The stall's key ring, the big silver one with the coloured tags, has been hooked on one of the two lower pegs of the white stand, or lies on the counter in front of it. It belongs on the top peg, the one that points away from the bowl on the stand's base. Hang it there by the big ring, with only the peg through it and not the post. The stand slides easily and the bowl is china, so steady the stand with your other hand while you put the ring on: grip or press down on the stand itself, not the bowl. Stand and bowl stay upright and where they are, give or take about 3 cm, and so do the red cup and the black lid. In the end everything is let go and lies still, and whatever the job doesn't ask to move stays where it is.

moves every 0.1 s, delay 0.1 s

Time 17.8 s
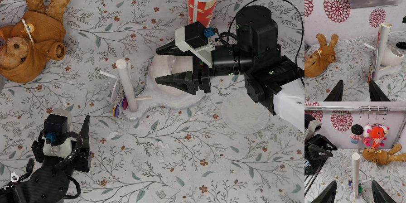C568 R491660332402518502502500600060 L452673312518524595598509480039

hold
hold
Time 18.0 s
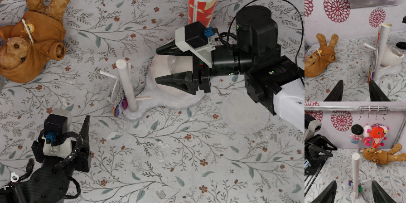C568 R491660332402518502502500600060 L452673312518524595598509480039

hold
hold
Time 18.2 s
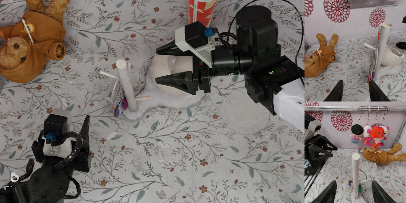C568 R491660332402518502502501600060 L452673312518524595598509480039

hold
hold
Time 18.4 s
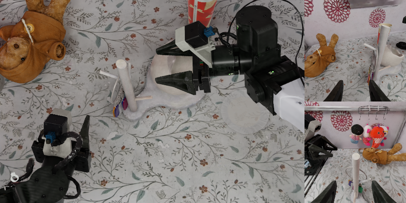C568 R491660332402518502502501600060 L452673313518524595598509480039

hold
hold
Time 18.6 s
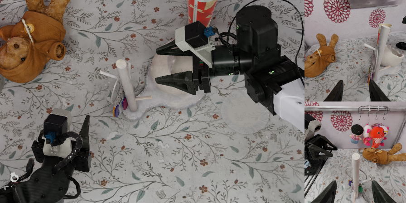C568 R491660332402518502502501600060 L452673313518524595598508480039

done
